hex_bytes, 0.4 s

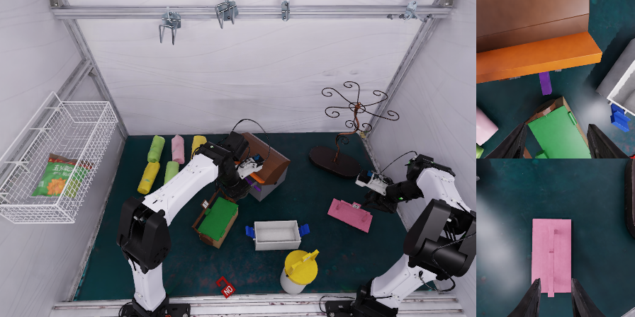R 446 756 458, -40 88 26, 51 -2 86, 32. L 0 707 478, 26 94 24, 55 6 -83, 63. Camera 875, 0 76 65, 100 0 0

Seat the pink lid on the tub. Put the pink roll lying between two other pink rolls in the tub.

8027FD8027FC80580BA3E79D5B48068D48E45DA2BE
